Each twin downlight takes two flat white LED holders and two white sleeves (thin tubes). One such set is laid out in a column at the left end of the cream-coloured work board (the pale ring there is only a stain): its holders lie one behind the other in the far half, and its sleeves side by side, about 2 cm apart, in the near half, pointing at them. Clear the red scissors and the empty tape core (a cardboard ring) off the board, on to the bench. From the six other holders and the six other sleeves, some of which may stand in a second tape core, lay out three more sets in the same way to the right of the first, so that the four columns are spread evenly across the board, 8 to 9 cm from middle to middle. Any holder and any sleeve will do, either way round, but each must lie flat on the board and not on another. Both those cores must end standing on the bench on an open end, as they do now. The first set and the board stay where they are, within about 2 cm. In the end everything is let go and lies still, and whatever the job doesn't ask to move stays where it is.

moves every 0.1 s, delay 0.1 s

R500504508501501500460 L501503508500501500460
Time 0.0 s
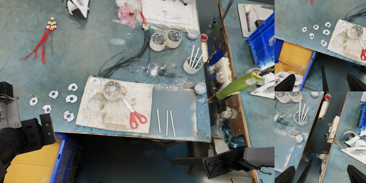C566 R644609326487586549597499526092 L445610270488586549597499525092

R501508515502503501460 L502506516501502500460
R500519534504506502460 L506515535501505501471
R497527550507509504477 L510522553502507501491
R491536567510512506487 L518531567503508501495
R489539578514515508500 L521534574505508502500
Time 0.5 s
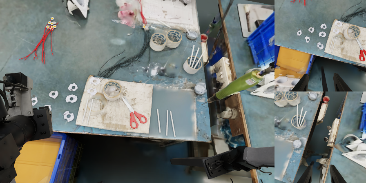C566 R643616334488585551598501522032 L449615279493587549599498517045

R483539580518517510500 L529535574507507502500
R478537580521518512500 L533533573509506503500
R471534573522518514500 L540534568510506502500
R466531569523518516500 L545535564510506502500
R460530558523517519500 L550537558510506501500
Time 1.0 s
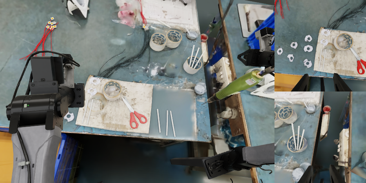C566 R632639357486577563599512507031 L464631304500586551600499501045

R456528550524517522500 L554538553510506500500
R458525538521515522500 L558539546510505499500
R462521531519514521500 L561539541510505499500
R473513524516511517500 L557535533509504499500
R481508519513509513500 L552531527509503499500
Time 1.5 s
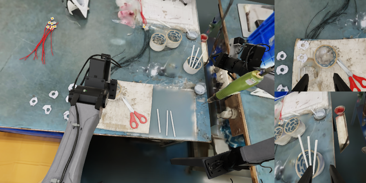C566 R614659368480563575594534496031 L489649319508583555599499487045

R491503516509507509500 L537523521508501499500
R496502513506505505500 L526517516507500499500
R498500509504503503500 L512517513503498500500
R498500506503502501500 L505521509500498501500
R498499504503502501500 L501525506498497501500
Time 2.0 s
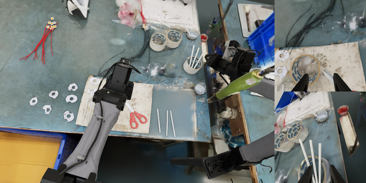C566 R611663371480557580590543492031 L502658323512580558598498482045

R498500504 L501525504497498502500
R498501503 L501518503
R498501503 L500512503
R498502502 L501507503
R497502502 L501506503
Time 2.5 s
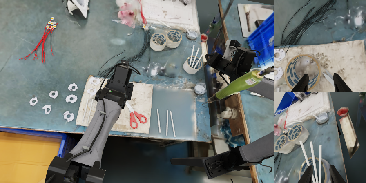C566 R611662371480556580590543492031 L502664324511582556598498483045

R498502502 L501506503
R497502502 L501506503
R497502502 L501506503
R497502502 L501506503
R497502502 L501506502
R498502502 L500504501
R498502502 L500502500
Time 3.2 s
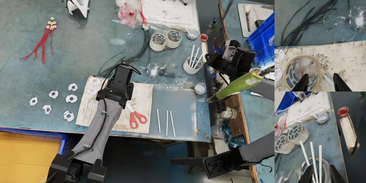C566 R610662372480556581590543492031 L503665325510582556599499483045

R499501502
R499501501 L499502499
R499501501 L500502499
R499501501 L500502499
R499501501 L500502499
R499501501 L500502499
R499501501 L500502499
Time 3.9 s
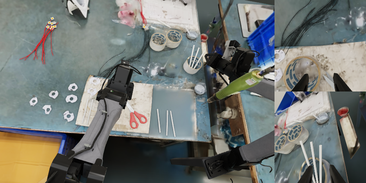C566 R611662372480555581590544492031 L502665325510582557599499484045

L500502499
L500502499
L500502499
hold
hold
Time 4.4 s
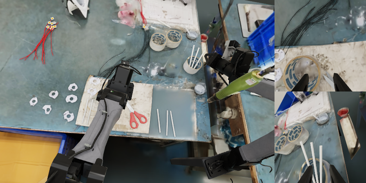C566 R610662372481555581590544492031 L502665324510582556599499484045

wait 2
L499508499498500500500
L499517498496500501500
L499526497494500501500
L498531496493500502500
L499527496494500501500
L499521497495500501500
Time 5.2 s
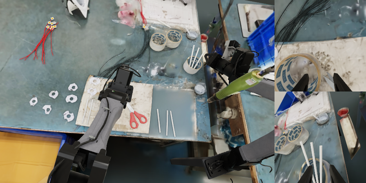C566 R610662372481555581590544492031 L502674324508586551599500484045

L499512498497500501500
L500507499
L500503500499500500460
L500502499499500500460
L500502498498500500477
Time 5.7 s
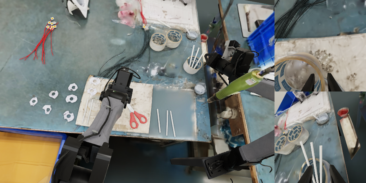C566 R610662372481555581590544492031 L502678323507587549599501484017

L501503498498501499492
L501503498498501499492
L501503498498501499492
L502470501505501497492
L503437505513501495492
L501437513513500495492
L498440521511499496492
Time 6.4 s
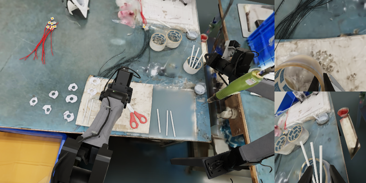C566 R610662372481555581590544492031 L502675324507586551599501485007

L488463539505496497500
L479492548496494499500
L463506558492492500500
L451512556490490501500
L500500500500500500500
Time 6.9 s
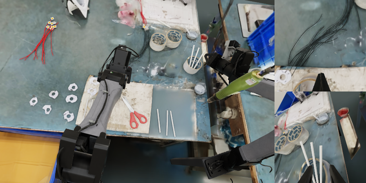C566 R610662372481555581590544492031 L495666348503581558600501494000

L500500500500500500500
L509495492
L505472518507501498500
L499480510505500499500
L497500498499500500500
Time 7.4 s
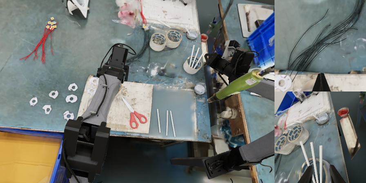C566 R610662372481555581590544492031 L496670346503583556600502493000

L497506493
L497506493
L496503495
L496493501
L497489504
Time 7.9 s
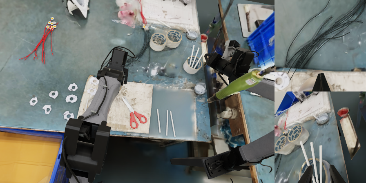C566 R610662372481555581590544492031 L496674344502585553600502493000

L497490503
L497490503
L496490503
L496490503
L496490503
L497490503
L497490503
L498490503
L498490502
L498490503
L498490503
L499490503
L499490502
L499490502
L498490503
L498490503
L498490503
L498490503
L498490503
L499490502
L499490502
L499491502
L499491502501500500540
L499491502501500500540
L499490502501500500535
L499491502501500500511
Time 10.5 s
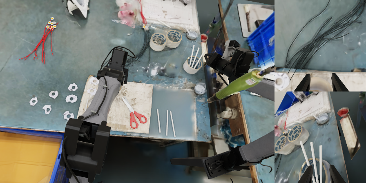C566 R610662372481555581590544492031 L496674344502585553600502493041

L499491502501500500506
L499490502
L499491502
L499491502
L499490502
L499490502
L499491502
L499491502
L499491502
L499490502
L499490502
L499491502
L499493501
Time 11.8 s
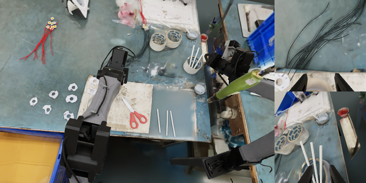C566 R610662372481555581590544492031 L496673345502584554600502493049

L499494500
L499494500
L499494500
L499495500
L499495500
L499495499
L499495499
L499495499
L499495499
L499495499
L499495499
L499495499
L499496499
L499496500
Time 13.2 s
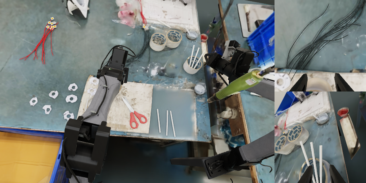C566 R610662372481555581590544492031 L496672345502584554600502493049

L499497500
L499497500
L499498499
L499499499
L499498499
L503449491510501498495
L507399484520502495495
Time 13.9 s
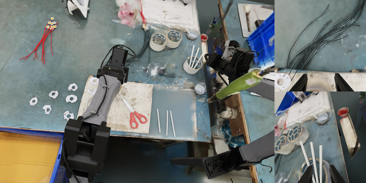C566 R610662372481555581590544492031 L496671345502584554600502493049

L514407466519505495500
L521433456515507495500
L524482458506508496500
L523518467499508498500
L516532484496506499500
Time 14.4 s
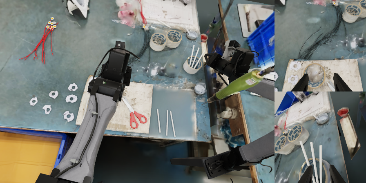C566 R610662372481555581590544492031 L499646330508574567599500488045

L510527494497504499500
L510523502498503499500
L510532503496503499500
L510540502493503500500
L510546501492503500500
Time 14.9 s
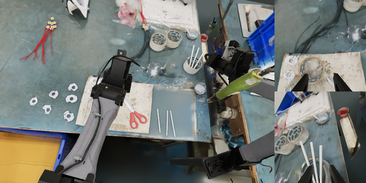C566 R610662372481555581590544492031 L499652328507577564599500488045

L510543500492503500500
L509537499494503499500
L510528499496503499500
L510523499497503499500
L509520499497503499500
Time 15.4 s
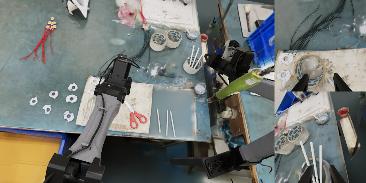C566 R610663372481555581590544492031 L499660329506581558599501488045

L509520499498503499500
L509520499498503498500
L509519499498503498500
L509520499497503499500
L509520498497503499500
L509520498497503499500
L509520498497503499500
L509520498497503499500
L509519498497503499500
L508517498498503499500
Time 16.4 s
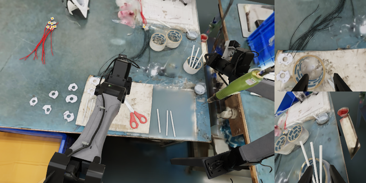C566 R610663372481555581590544492031 L500662329507581558599501487045

L506512498
L504507499
L504506499
L503506499
L503506498
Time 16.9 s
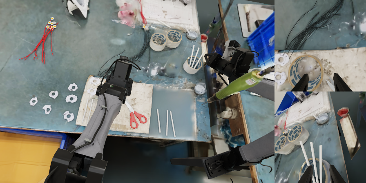C566 R610663372481555581590544492031 L501663329508582557599500486045

L503507498
L503507498
L503507498
L503507498
L503507498
L503505498
L502503499
L502502500
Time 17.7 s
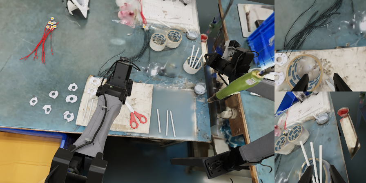C566 R610663372481555581590544492031 L501665328508582557599500486045

L501502500
L500502500
L501512499497500501500
L502521498495501501500
L503530496493501502500
L504532495493501502500
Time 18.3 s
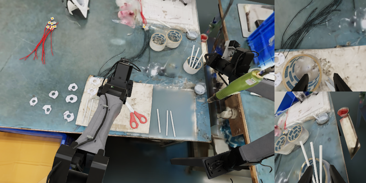C566 R610663372481555581590544492031 L502668328508583554599500485045

L503526496494501502500
L501521496495500501500
L499515498496500501500
L498510498
L498507498498500501460
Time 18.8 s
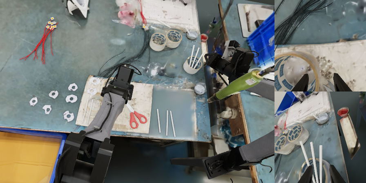C566 R610663372481555581590544492031 L503677327507587549599501484045

L498506498498500501460
L498506497497500501476
L498506497497500501492
L498506497497500501492
L498506497497500501492
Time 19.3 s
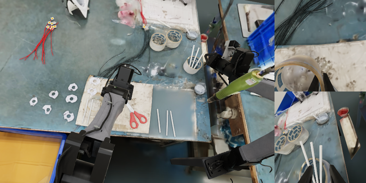C566 R610663372481555581590544492031 L503677327507587549599501484009

L499468501506500498492
L500430504515500496492
L497416511517499495492
L493406518519498495492
L483437535511495498492
L474473548503493500492
L457501556496490502492
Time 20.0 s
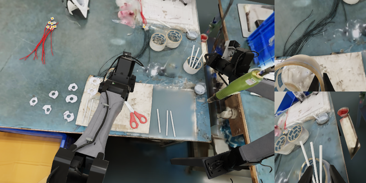C566 R610663372481555581590544492031 L503655338510577563599498486009

L445527553489488503492
L438524544489488503492
L437506539493489503492
L442495528496491502492
L447494521497492502492
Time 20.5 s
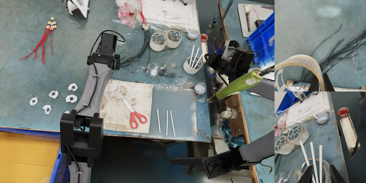C566 R610663372481555581590544492031 L482666361499582557600500502009

L459511507494494502492
L468526499491496502492
L480532492490498502492
L487527492491499501492
L490515494494499501492
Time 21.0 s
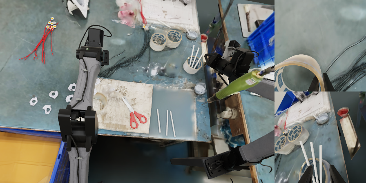C566 R610663372481555581590544492031 L473675363496586551600501507009

L491505497497499501492
L491501498
L490502498498499501492
L490506497
L491510497497499501492
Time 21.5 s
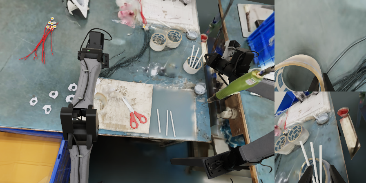C566 R610663372481555581590544492031 L473679362496588547600501506009

L491514496496499501492
L490518495496499501492
L490522494495499501492
L490526494494499501492
L490526494494499501492
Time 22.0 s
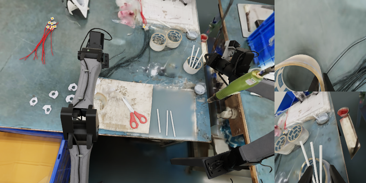C566 R610663372481555581590544492031 L473679362496588547600501506009

L490526494494499501492
L490526494494499501492
L490526494494499501492
L491526493494499501492
L490526493495499501492
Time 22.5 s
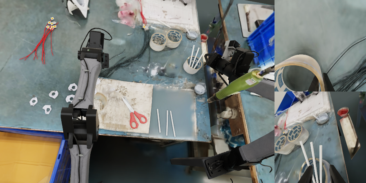C566 R610663372481555581590544492031 L473679362496588547600501506009

L490526493495499501492
L490526493495499501492
L490526493494499501492
L490526493494499501492
R498501510502500499500 L490512496497499501528
R496503520503500499500 L490498498500499501528
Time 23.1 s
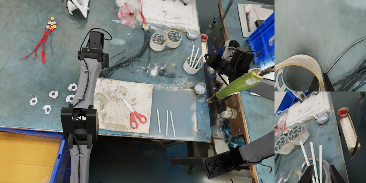C566 R610663372481555581590544492031 L473679362496588547600501506012

R494506527504499499500 L491497498500499501521
R494501532507500499500 L491493499
R496492530510500499500 L491448503509498501500
R497487528510500499500 L491407506517498501500
R499483522510501499500 L491399506518498501500
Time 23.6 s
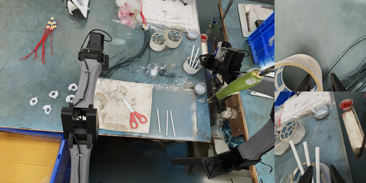C566 R608672376479558579590543492031 L473681361496589546600502506036

R501481519509501499500 L491396506519499501500
R501484512507501499500 L499417500515497500500
R502488508505501499500 L508441493510495499500
R502488508505501499476 L528462481505490497515
R502488508505501499476 L546471474504486495515
